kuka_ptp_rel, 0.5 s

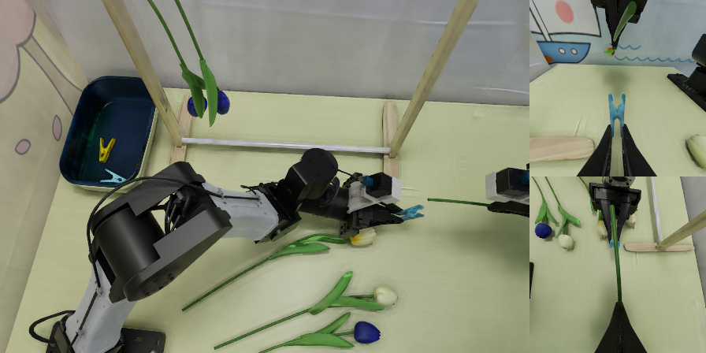R joints -19 91 70 -76 -33 -110, 263 -302 132, 7 56 -83, 100 -4 6, 0. L joints -49 130 64 48 43 9, 262 -169 55, -6 -97 -23, -100 5 5, 14. Camera 60 -2 715, 36 9 -93, 10 -99 -6

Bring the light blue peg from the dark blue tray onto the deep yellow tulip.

R: PTP_REL {A1 1.82, A2 -0.47, A3 -2.20, A4 2.72, A5 -0.39, A6 2.02}
L: PTP_REL {A1 0.07, A2 -0.15, A3 0.20, A4 -0.84, A5 0.05, A6 0.25}
L: GRIP(8.0)
